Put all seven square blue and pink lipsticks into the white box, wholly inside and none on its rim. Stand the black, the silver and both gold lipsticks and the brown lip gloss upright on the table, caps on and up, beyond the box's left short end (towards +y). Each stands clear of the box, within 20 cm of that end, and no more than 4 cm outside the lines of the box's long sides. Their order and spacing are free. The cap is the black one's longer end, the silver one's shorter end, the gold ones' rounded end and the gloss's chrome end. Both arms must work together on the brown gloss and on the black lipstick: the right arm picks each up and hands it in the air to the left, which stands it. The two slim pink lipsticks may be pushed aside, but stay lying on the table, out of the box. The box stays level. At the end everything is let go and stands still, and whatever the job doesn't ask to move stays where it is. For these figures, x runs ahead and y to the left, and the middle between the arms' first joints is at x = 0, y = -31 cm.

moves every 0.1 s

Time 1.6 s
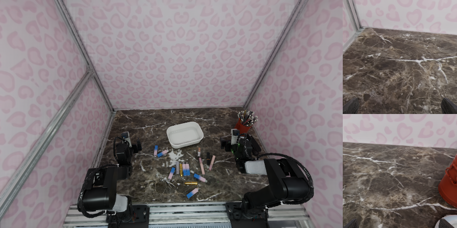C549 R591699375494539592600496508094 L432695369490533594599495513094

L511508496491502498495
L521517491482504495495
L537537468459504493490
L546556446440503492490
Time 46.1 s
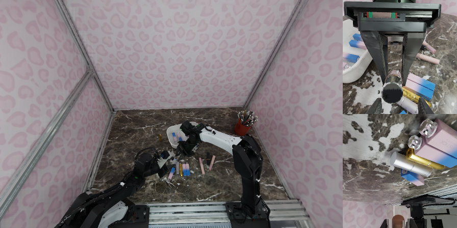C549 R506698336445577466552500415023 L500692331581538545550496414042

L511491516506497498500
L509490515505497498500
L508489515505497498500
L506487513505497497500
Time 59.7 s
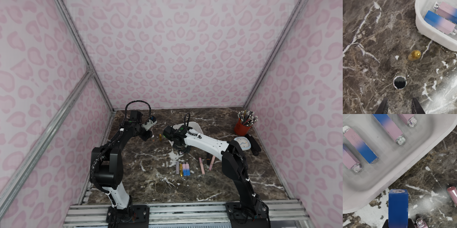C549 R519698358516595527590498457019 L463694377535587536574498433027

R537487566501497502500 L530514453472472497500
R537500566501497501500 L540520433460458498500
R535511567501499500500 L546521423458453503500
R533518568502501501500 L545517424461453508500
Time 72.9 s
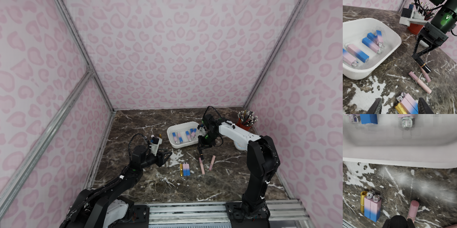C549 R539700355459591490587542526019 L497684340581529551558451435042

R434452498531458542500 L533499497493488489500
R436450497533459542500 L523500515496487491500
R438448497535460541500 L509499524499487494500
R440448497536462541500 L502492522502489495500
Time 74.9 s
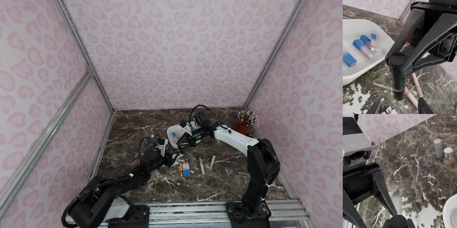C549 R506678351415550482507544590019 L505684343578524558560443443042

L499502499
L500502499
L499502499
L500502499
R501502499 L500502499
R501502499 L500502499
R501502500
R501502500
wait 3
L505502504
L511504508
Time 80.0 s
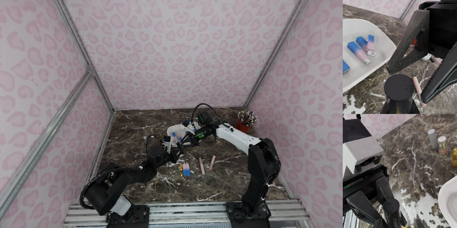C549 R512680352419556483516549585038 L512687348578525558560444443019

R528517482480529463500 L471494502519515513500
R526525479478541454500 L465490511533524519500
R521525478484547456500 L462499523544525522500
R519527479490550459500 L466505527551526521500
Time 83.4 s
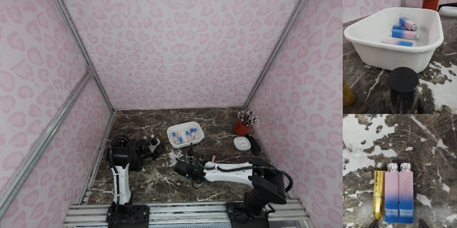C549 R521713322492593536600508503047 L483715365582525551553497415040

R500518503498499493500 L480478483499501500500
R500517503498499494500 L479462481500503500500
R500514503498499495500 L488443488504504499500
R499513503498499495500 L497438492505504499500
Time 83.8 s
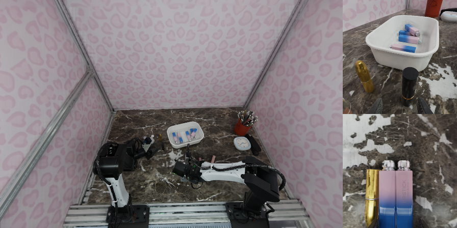C549 R521717322496594534600503504047 L475703363581524554556499417040

R499511504498499496500 L504454491501505499500
R499511504499500496500 L505467492499504499500
R500509503499500497500 L505482494498504499500
R500507503499500497500 L504490495498503499500
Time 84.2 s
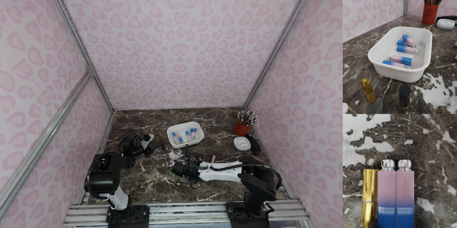C549 R521718322497594534600501504047 L476695362581525552554498416040

R499506503 L504491496500503499500
R499506503 L504488498502503499500
R500506503 L504486499504503499500
R500506503 L504485500505503499500
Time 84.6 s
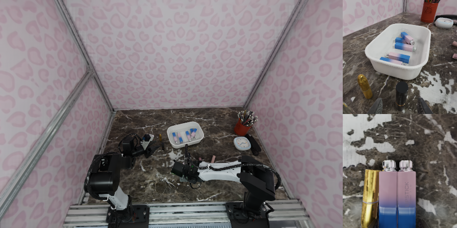C549 R521719322498594534600501504047 L476695361582526551554496416040

R501505503 L504486500505503499500
R501502503 L503491500504502500500
L502496499
L501499499
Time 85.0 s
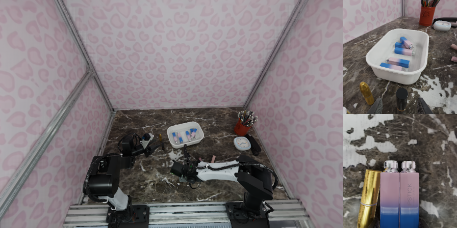C549 R520719322498594533600500505047 L476692361583524551553499415040

hold
hold
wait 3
R500500500500500500495 L500500500500500500495
R500500500500500500495 L500500500500500500495
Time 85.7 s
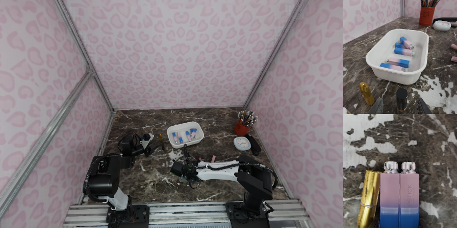C549 R520719322498594533600500505044 L476692361583524551553499415038

R500500500500500500490 L500500500500500500491
R500500500500500500490 L500500500500500500494
R500500500500500500490
R500500499500500500490
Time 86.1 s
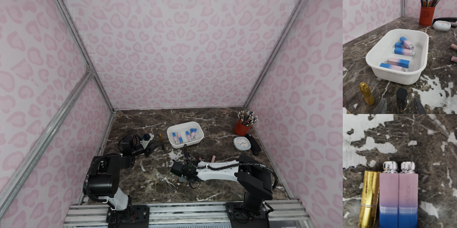C549 R520719322498594533600500505038 L476692361583524551553499415031

R500500499500500500495
R500500500500500500495
R500500500500500500495
R500500500500500500505
R502489498499499499500
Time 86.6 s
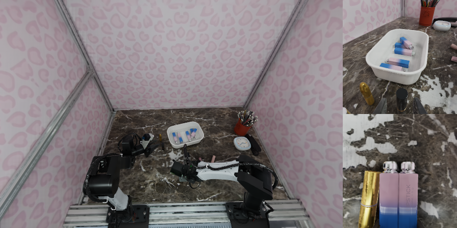C549 R520719322499594533600500505038 L476692361583524551553499415031

R504477498
R506459502495491495500 L504504495491496500500
R508444506492483493500 L509507490483493501500
R504440524487467494500 L511521480464480505500
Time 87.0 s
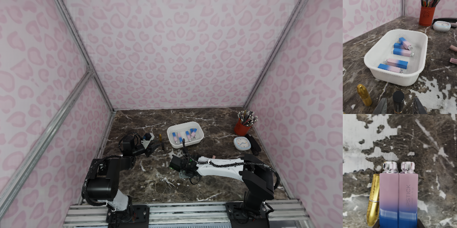C549 R520709326500595530599495513038 L479691360582527551554496416031

R502445536483454495500 L510538472447468509500
R500457549484449498500 L507544466444456513500
R495467555487449501500 L502546465447449518500
R491484558492449503500 L503534467462443520500
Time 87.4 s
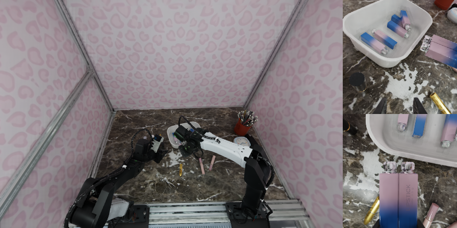C549 R519693349491597521587498549038 L490696348563557553576472441031

R487491562496449506500 L504520472476440521500
R487498566501451508500 L522511467494448518500
R486502569505454510500 L535505464507456514500
R489514562507465510500 L530520466513466511500
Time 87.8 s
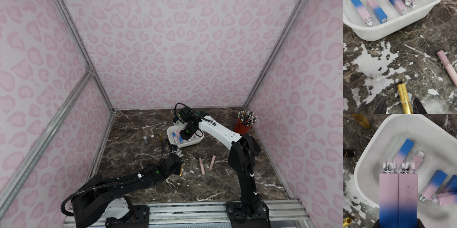C549 R518693375480596518562499578038 L509699331536571561593481468031

R490524554507475509500 L520531473517472509500
R491539530502484507500 L499533493515477505500
R489547514500491506500 L493527507513482501500
R485542505500493506500 L492510513510486497500
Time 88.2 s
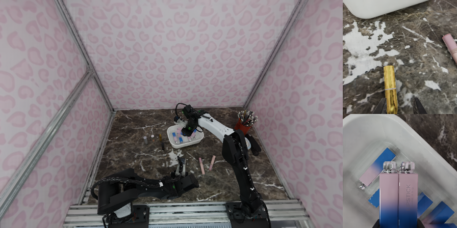C549 R521706386477596516552498585038 L514710324521567571598490480031

R482536504501495507500 L491504511507490498500
R482520507502496507500 L492500508505492499500
R483509505502497507500 L491502506504494501500
R486501501501497507500 L489504505503494502500
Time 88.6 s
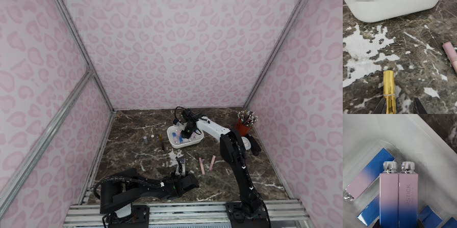C549 R519713388476595517551497586038 L515709326521564574598487484031

R488500498500498506500 L489504505503495503500
R489501497499498505500 L490505504502496503500
R489502496498498505500 L492504502502497503500
R491501496498498505500 L495503502
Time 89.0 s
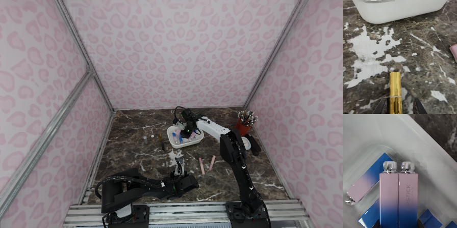C549 R518713388473595517550498586038 L512710327517563576599489487031

R493501496499498503500 L497501501
R495502497
R497501498
R498500499
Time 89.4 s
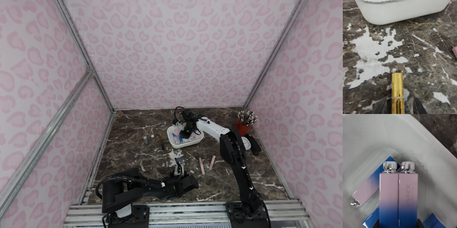C549 R516714387471594516549500587038 L512710327516562577599490488031

hold
hold
hold
hold
R501500500500500500514 L501502500498499500500
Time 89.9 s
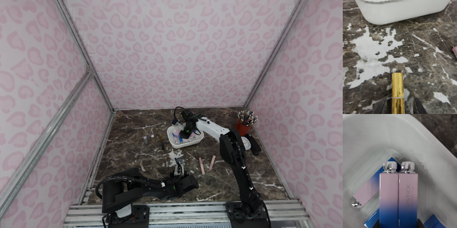C549 R516714387470594516549500587040 L512710327516562577599490488031

R501500500500500500509 L501504500497497501500
R501489499499500499505 L501508501496496502500
R503479497 L503511501496497503500
R503465497 L503512501497498503500
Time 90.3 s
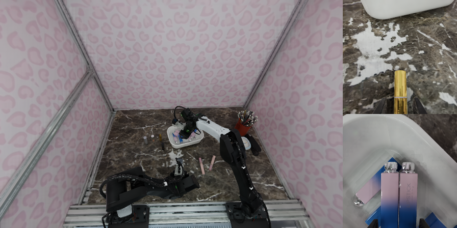C549 R516711387471594516549500587047 L511714327511565575599493491031

R503457497 L503513500497499504500
R510453491500500500500 L504512500498499503500
R518454485501499501500 L505510501498499503500
R537459468500500500500 L505507501
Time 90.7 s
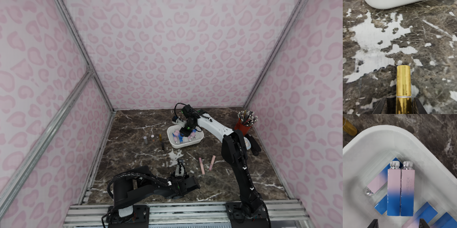C549 R518703384471595515548501588047 L511718327507567574600498492031

R551458459500501500500 L505504501
R549459464 L505501501
R540463478505502503500 L505499501
R522474492505501503500 L505499501
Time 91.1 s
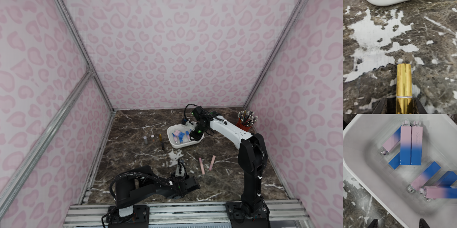C549 R532695372472595514549502587047 L511719327507567574600499492031

R511485497503500502500 L505498501
R503488502502500502500 L505498501
R503489501 L505499501
R503489501 L503500500
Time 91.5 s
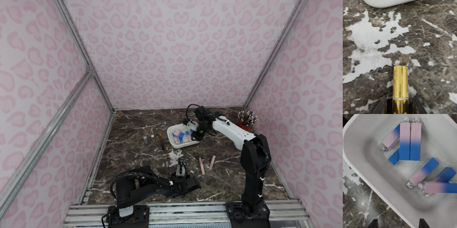C549 R533694372472595514548501588047 L512719327507567574600498493031

R503489501
R503489501
R502489501
R501491500
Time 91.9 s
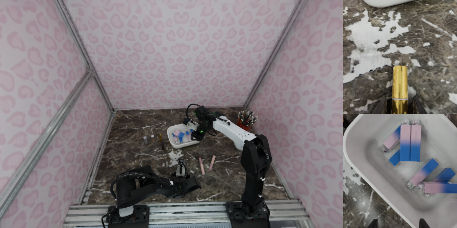C549 R533693372471595515548501588047 L512719327507567574600498493031

R501493500
R501497500
hold
hold
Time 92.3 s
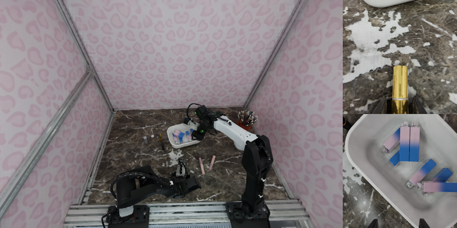C549 R533692372470594515548501588047 L512719327507567574600498493031

hold
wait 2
L500500500500501501495
L500500500500501501495
L500500500500501501490
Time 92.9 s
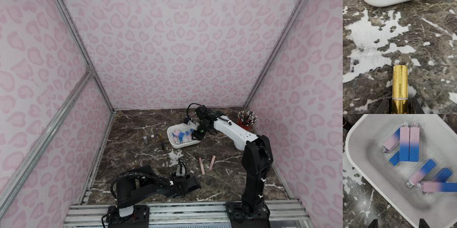C549 R533691372470594515548501588047 L512719327507567574600498493024

L500499500500501500490
L500499500500500500490
L500499500500500500491
L500499500500500500492
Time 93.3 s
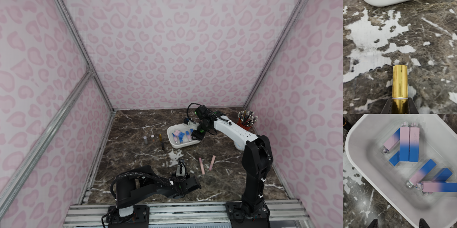C549 R533691372470594515548501588047 L512719327507567574600498493017

L500499500500500500495
L500499500500500500495
L500499500500500500505
hold
L498488499498500501500
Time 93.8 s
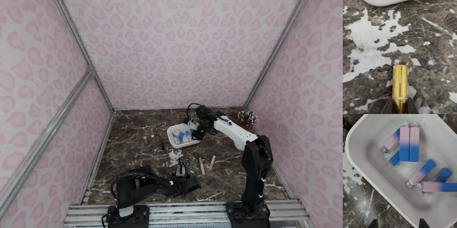C549 R533691372470594515548501588047 L512719327507568573600498492017

L496476498497499501500
L484473499483491497500
L472476500469482493500
L464487500457473487500
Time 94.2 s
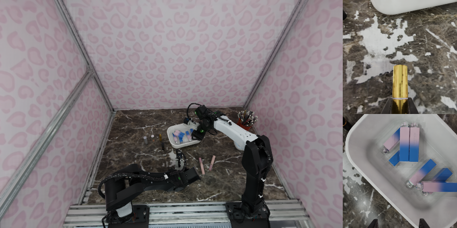C549 R533691372470594515548501588047 L509710330505578563600491503017

L462499493450469484500
L466503492451468481500
L471499495454467478500
L477492502459465474500
